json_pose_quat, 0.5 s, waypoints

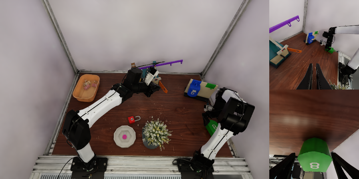R 239 -469 41, -39 0 -92, 7 -100 -3, 89. L 338 -75 302, 34 -87 -37, -85 -45 28, 9. Camera -147 63 894, 62 -1 -79, 0 -100 2
{"right": {"position": [0.239, -0.469, 0.041], "rotation": [0.008, -0.979, -0.038, 0.200], "gripper": 0.089}, "left": {"position": [0.338, -0.075, 0.302], "rotation": [0.384, 0.745, -0.358, 0.411], "gripper": 0.009}}

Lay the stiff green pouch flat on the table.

{"right": {"position": [0.229, -0.473, 0.020], "rotation": [0.000, -0.981, -0.035, 0.188], "gripper": 0.090}, "left": {"position": [0.338, -0.075, 0.301], "rotation": [0.384, 0.745, -0.359, 0.411]}}
